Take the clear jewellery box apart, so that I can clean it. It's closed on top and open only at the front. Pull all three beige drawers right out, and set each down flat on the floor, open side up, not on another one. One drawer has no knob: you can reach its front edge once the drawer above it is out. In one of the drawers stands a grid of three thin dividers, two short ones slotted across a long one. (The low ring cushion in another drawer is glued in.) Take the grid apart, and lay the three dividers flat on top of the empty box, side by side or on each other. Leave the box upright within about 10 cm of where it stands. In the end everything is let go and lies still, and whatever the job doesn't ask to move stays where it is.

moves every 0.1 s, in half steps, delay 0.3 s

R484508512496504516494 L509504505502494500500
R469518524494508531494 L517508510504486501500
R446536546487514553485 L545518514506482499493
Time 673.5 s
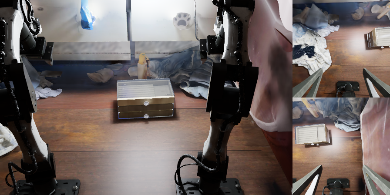C536 R559613456499588548600501499094 L410614455499588547600501500094

R430546562481518568488 L564520516510478499493
R422556575478520578480 L591526516512478500490
R417560580475520584486 L605526517516476498493
R415558580475520584480 L615532519515478496490
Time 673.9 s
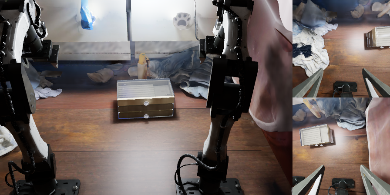C536 R555618461486590542598518492078 L418620457499590544600500502088

R413554580475520586486 L614536521515478496493
R415552580475520586480 L616538523515478496490
R415550580475518586486 L620548527511478495493
R420550576474518581481 L621554530506478497490
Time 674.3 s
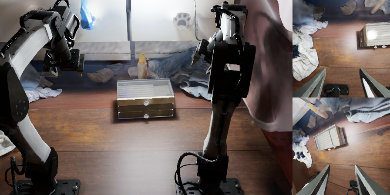C536 R545631473457585532583551477051 L440627457500589545600500501075

R422550571474516579487 L621554528506480497493
R437546550476512561488 L622552526506482497490
R452542530478508546494 L624546526508484497493
R468518516486504530500 L625540528511484495490
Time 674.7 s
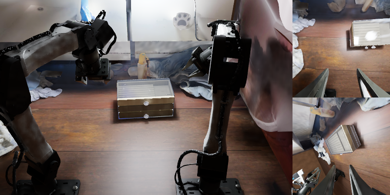C536 R535642485432568527557572461026 L462638458499590544600500503063

R479502505491502521500 L629534529511486495493
R484494500494500515500 L616528527511488495491
R486496498494500513500 L604524523510490497494
R486498496495498511500 L574516520508492499495
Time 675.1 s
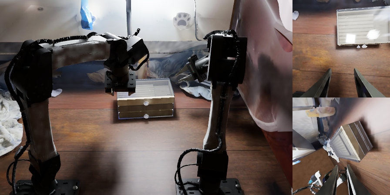C536 R531648489424560525545576454021 L480648459497591542600502504052

R486498496495498511500 L556508517508494501500
R488500497495498509500 L530496516508494501500
R493500495495500507500 L512490514508494501500
R495500495 L501488510508494503500
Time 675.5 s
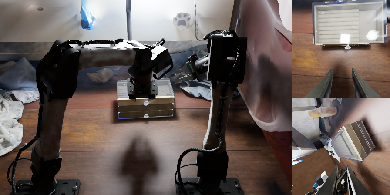C536 R530648489422557525543578454021 L498656461497591542600500505043

R497500496 L499488510506496503500
R499502496 L499488510506496503500
R501502496 L501488510506496503500
L499492506506498503500
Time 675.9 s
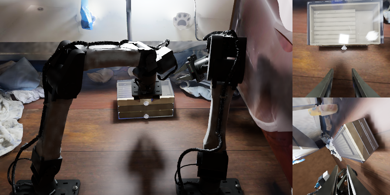C536 R529647489420555524540579453021 L500656461497590543600500506043

L496500501
L494504497
L494504497
L496506498
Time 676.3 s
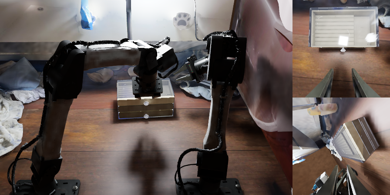C536 R529648489420555524540578452021 L500654463497589546600499507043

L496506498
L498504498
L498504498
L498504498
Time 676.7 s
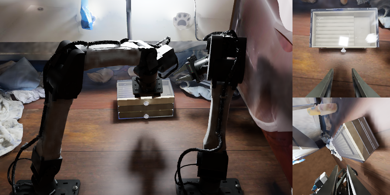C536 R529648489420555524540578452021 L500654463497589546600500507043

L498504498
L498504498
L498504498
L498504498
L498504498
L498504498
L498504498
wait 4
R494506515502502498500 L509514509500502498500
R488514531504504499500 L516526520503502494500
R476528545504504499500 L515550528503504494500
R465544556 L515562538503504494500
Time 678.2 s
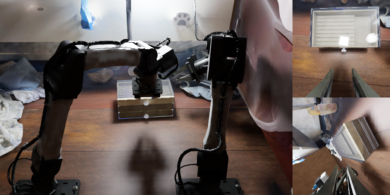C536 R529648489420555524540578452021 L500655463496589546600500507043

R466554548498502498500 L515554544503504494500
R473558537 L512540550503502492500
R489542525 L510526550503502490500
R497528520 L510522550503502490500
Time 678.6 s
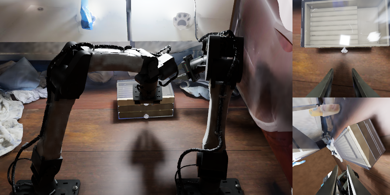C536 R524650494419554525539579453021 L500665464494589545600504506043

R502520518 L508522547501502492500
R502522514 L506522545501500494500
R502522512 L508510535501500492500
R503522510 L515496528503502490500
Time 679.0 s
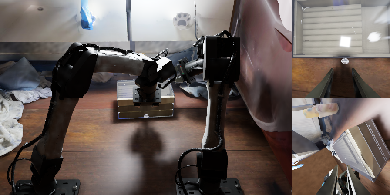C536 R522653495420554525538579452021 L499669470494589545600504506043

R501520508 L519484523505502489500
R501514506 L520484521505502489500
R499506504 L518484520503502488500
L518484520503502488500
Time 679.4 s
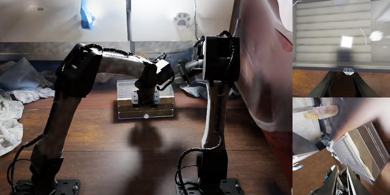C536 R522655497420555525539579452021 L498673472492590544600506507043

L516484518503500490500
L512486516503500492500
L509490509
hold
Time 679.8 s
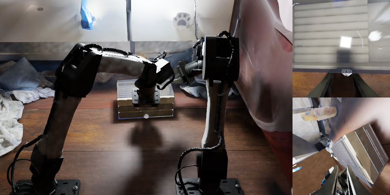C536 R522656497421556525540578452021 L499672474495590544600503506043

hold
hold
R500508502502498500500 L498502500500500500460
R501516506 L498502500500500500460
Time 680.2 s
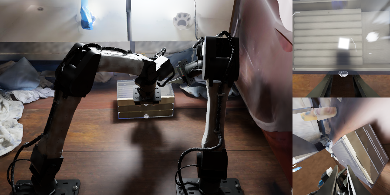C536 R522656497421556525540578452021 L500671475497589545600500506043

R501530506 L498502498500500500480
R499536504 L498502500500500502482
R500538498 L498502500500498500482
R501538496 L496502499502498500482
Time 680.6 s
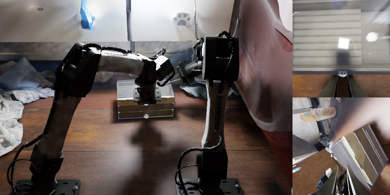C536 R522658498421556525540578451021 L500671475497589545600500506019

R501538492 L498500484
R503536488493500495500 L498498466502494500490
R506536487489500495500 L498496439502494500490
R506536485489502493500 L495494413500492500490
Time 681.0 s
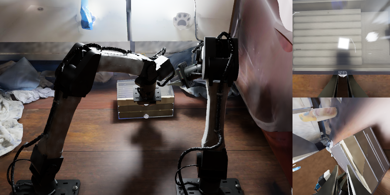C536 R521659499419552527537582456020 L500671475497589545600500506019

R506536485489502493500 L499492381496492499490
R506536485489502493500 L497492365496494499490
R506536485489502493500 L492490358496494501490
R506536485489502493500 L488488355496494501490
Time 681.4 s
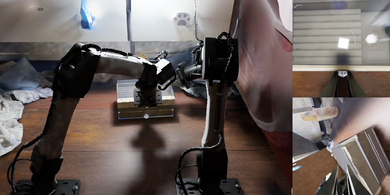C536 R521659499418551527537582456020 L501672467497588547600499508019

R506536485489502493500 L485486361498496502490
R506536485489502493500 L483482367498498502490
R506536485487502492500 L441482392500502502490
R506536485487502492500 L404482417500504502490
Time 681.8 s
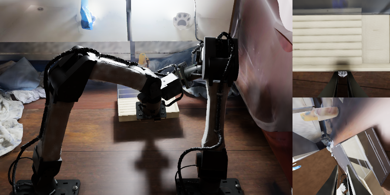C536 R521659499418551527537582457020 L504673447497589546600499508019

R506536485487502492500 L357482452502502502490
R506536485489502493500 L346478478506502497490
R506536485489502493500 L340482490506504499490
R506536485487502492500 L340490492504508501490
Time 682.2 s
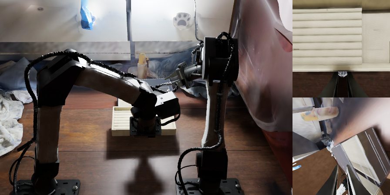C536 R521659499418551527537582457020 L492674430496590543600503504019

R506536485487502492500 L350494491504512501490
R506536485487502492500 L352500487502518502490
R508536485487502492500 L370500504504520501490
R506536485487502492500 L387502520506520499490
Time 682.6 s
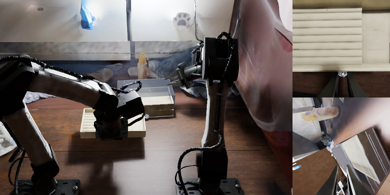C536 R521659499418551527537582457020 L465674429496590543600502505019

R506536485487502492500 L411502547510518499490
R506536485489502493500 L435502568514520498490
R506536485489502493500 L460502608517518496490
R506536485487502492500 L474502638521514497490
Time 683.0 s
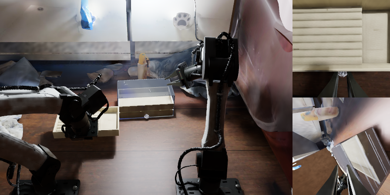C536 R521659499418551527537582457020 L443675431497590543600500506019

R506536485487502492500 L492508658517512496490
R506536485487502492500 L506500672517510496490
R506536485487502492500 L518480678525508493490
R506536485487502492500 L518472672527506493490
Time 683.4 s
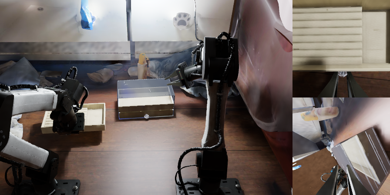C536 R521659499418551527537582457020 L433680442495591540600502508019

R506536485487502492500 L515478635525504493490
R506536485487502492500 L511488604521502495490
R506536485487502492500 L509496570517502494490
R508536485487502492500 L509502554515502496490
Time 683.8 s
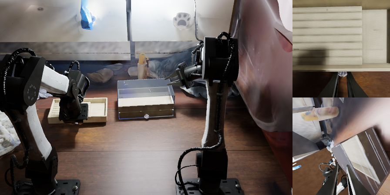C536 R521659499418551527537582457020 L433685467496592540600502507019

R508536485487502492500 L509498539515502496490
R508536485489502493500 L509496527510502497490
R508536487489502493500 L506494519508502499522
R506536485489502493500 L502492512506502499522
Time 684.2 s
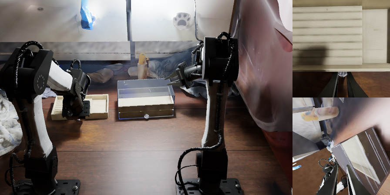C536 R521659499418551527537582457020 L433688473497591542600500507019

R506536485487502492500 L503490508504500499519
R506536485487502492500 L501490504
R506536485487502492500 L500480486500498500500
R506536485487502492500 L500472468496498501500
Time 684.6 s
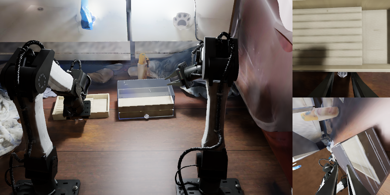C536 R521659499418551527537582457020 L433689473497590543600500506040

R506536485487502492500 L503446446494496501500
R508536485487502492500 L507422428492494503500
R508536485487502492500 L521394430495496505500
R506536485487502492500 L535380434497498508500
R506536485489502493500 L550390456504514519500
